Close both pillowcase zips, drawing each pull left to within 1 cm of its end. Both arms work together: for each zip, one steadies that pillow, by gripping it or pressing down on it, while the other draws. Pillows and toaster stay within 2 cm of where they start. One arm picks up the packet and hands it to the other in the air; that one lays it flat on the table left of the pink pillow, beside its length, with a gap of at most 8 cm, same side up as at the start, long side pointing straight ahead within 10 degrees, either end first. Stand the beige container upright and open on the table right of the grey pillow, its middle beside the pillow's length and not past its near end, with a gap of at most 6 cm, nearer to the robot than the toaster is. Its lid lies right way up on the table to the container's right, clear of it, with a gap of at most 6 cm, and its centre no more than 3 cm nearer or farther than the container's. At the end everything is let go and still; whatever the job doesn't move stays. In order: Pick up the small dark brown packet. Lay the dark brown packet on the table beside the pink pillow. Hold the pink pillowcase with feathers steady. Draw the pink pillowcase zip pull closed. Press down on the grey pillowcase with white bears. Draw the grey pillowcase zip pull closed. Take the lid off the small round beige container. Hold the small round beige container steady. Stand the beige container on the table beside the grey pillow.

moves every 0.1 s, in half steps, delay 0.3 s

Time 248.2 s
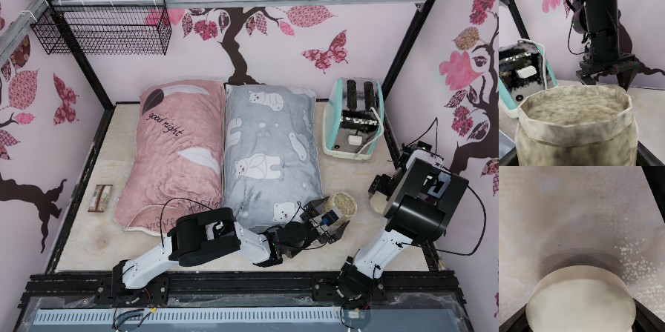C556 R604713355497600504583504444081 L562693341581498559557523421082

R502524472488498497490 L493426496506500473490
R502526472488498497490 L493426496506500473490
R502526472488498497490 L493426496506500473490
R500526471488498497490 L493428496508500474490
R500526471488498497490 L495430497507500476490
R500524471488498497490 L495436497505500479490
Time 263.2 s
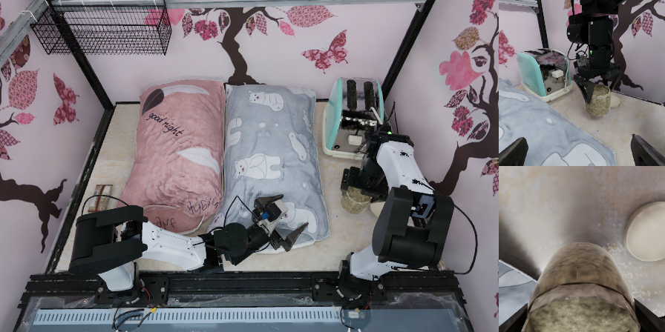C556 R578697352498600499595501468082 L525668330581501558558504419093

R506536499 L460562502482500531500
R505528496 L474574502484500530500
R503518495 L484582502487500530500
R504512498 L492584502489500531500
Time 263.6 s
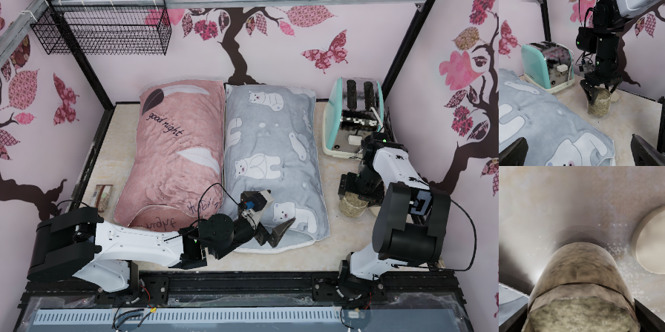C556 R578703352499600500595501468082 L517663331581508558558498418093

R502510497 L493580500490502529500
R502510497 L493576500491502528500
R503510495 L493572503490500525500
R503510495 L493570503490500525500
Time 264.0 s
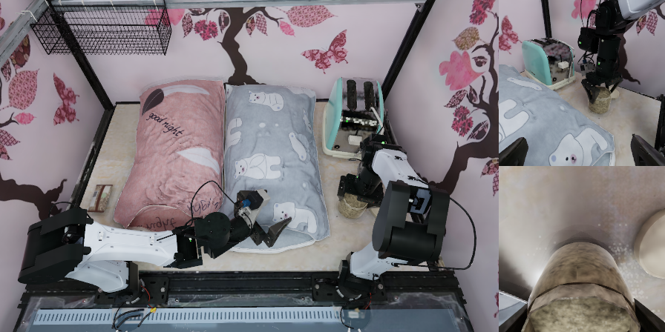C556 R578705352499600500595501468082 L515663331581510557558497419093

R503510495 L493570503490500525500
R503510495 L493568503492500526500
R503510495 L493568503493500524500
R503510495 L492566504492500523500
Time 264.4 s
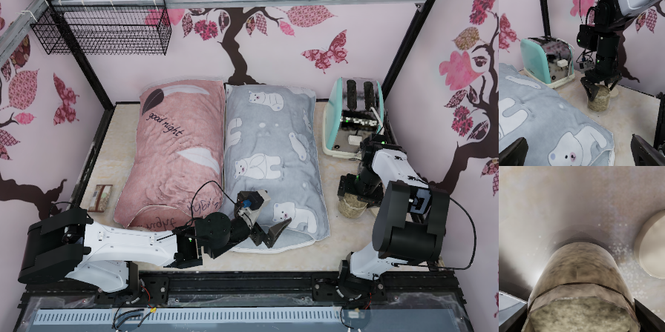C556 R578705353499600501595501468082 L515664330581511557557497418093

R503510495 L492566504492500523500
R503508495 L493566503492500523500
R502504497 L493566503493500524500
L492566502493500524500
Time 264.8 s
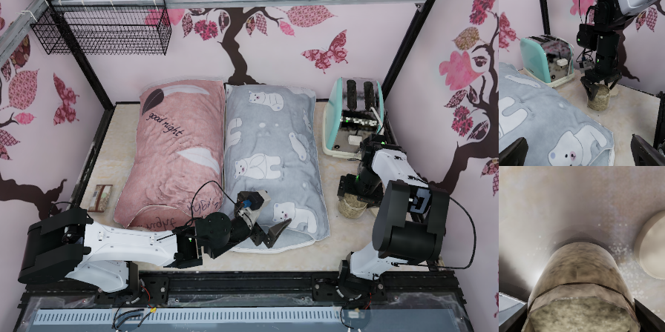C556 R578705352499600500595501468082 L515664330582512557557497418093

L492566502493500524500
L492566502493500524500
L493566503493500524500
L493566503493500524500
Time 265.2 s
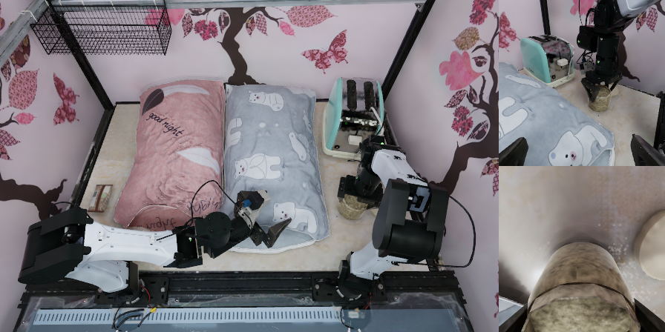C556 R578706352500600499595500469082 L515664330581512557557497418093

L494562501493500522500
L494556501494500520500
L494556501494500520500
L494554501494500520500
L496554502494500520500
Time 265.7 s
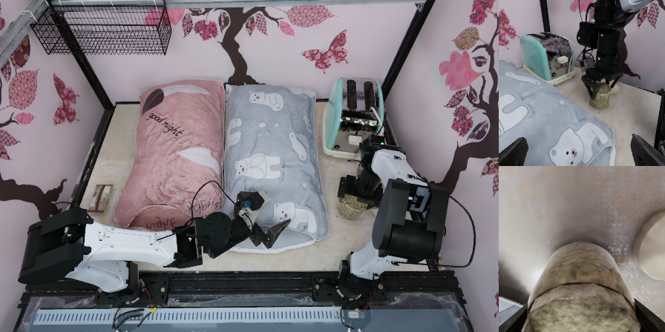C556 R578706352500600499595500469082 L515666330581513557557498418093

L496554502494498520500
L496552502494498520500
L496552502495498518500
L496552502495500518500
L497550501493500517500
L497550501493500517500
L496550502495500518500
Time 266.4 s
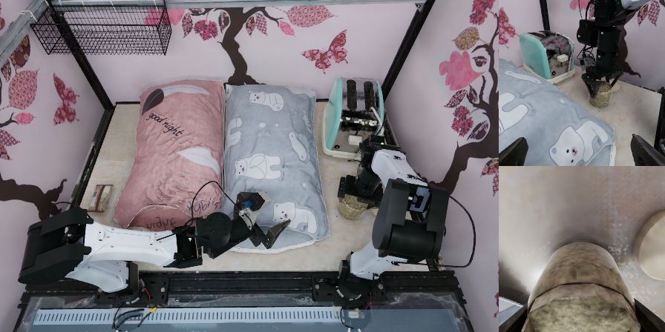C556 R578706352500600499595500469082 L514666330581514557557498418093

L496550502495498518500
L496550502495498518500
L496550502495500518500
L497550501495500518500
L497550501495500518500
L500500500500500500500
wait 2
L500512500
L502522501497500508500
L502524501499500509500
L500524500499500509500
R500500500500500500514 L500524500499500509500
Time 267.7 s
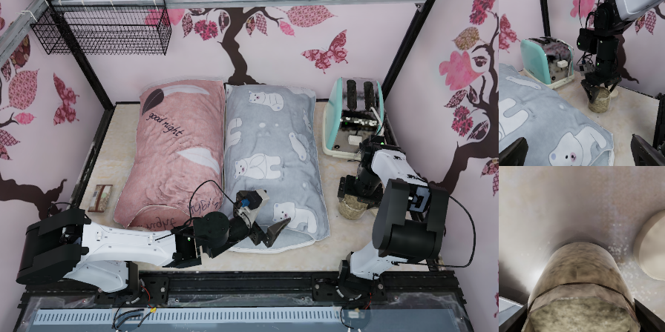C556 R578706352500600499595500469082 L514663330582511557557497418093

R500500500500500500512 L502524501497500508500
R500500500500500500511 L502524501497500508500
L500524500497500508500
L502522501499500509500
L502524501499500509500
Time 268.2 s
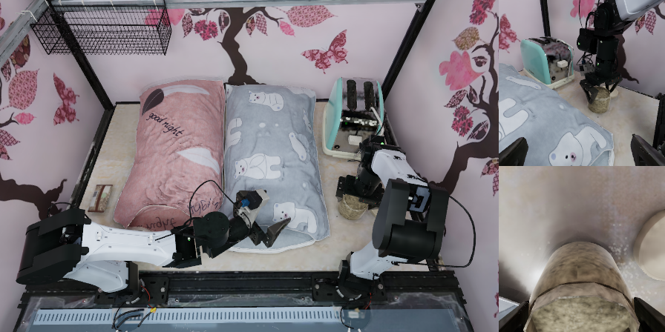C556 R578706352500600499595500469091 L514663330582511557557497418093

L500524500497500508500
L500524500497500508500
L502524501497500508500
R498488492497500501500 L500524500499500509500
R496478485494500501500 L502524501499500509500
R497454483492500502500 L502524501499500509500
R497432483492500502500 L500524500497500508500
R508406481500498500500 L500524500497500508500
R516392470504496498500 L502524501497500508500
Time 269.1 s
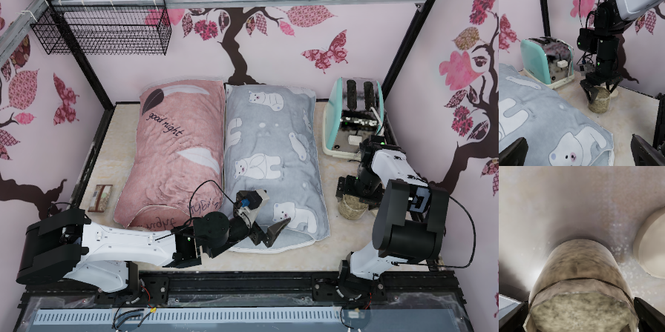C556 R578705351499600498595500469092 L514663330582511557557497418093

R524388461508496498500 L502524501499500509500
R528388461511496498500 L502524501499500509500
R525410466509496497500 L500524500499500509500
R518430473507496497500 L502524501497500508500
